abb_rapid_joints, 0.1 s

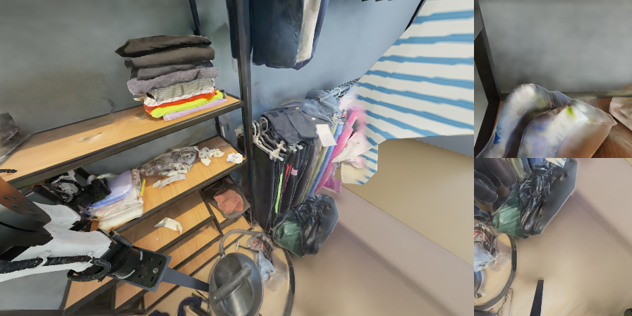R joints -13 76 98 -84 -6 -12, 271 -445 599, 47 0 -88, 1 -100 1, 94. L joints 73 65 8 40 31 7, 170 661 413, 73 63 -25, 66 -75 4, 69. Camera -4 25 768, 71 23 -67, 21 -97 -11
T_ROB_R: MoveAbsJ [-13.3,76.1,97.5,-83.7,-6.1,-12.1], vmax, fine, tool0;
T_ROB_R: g_MoveTo 94.0;
T_ROB_L: MoveAbsJ [73.0,65.2,7.9,40.0,31.0,6.6], vmax, fine, tool0;
T_ROB_L: g_MoveTo 68.9;

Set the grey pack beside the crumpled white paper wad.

T_ROB_L: MoveAbsJ [72.6,68.1,8.6,43.6,33.9,8.2], vmax, fine, tool0;
T_ROB_L: g_MoveTo 76.5;
